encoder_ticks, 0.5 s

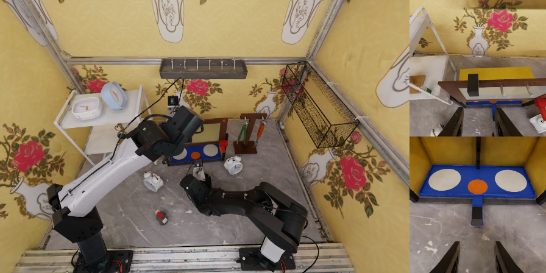R joints 54 99 44 11 37 31, 321 -44 67, 83 10 -55, 12 -99 0, 40. L joints -53 109 126 -67 -47 -38, 366 26 351, 85 9 -52, 8 -100 -4, 39. Camera -63 -63 801, 65 -2 -76, -2 -100 1
2657,3172,2547,2171,2473,2396,40,1440,3291,3477,1290,1516,1614,39

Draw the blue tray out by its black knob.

2656,3184,2562,2167,2483,2398,40,1441,3278,3476,1288,1503,1603,40
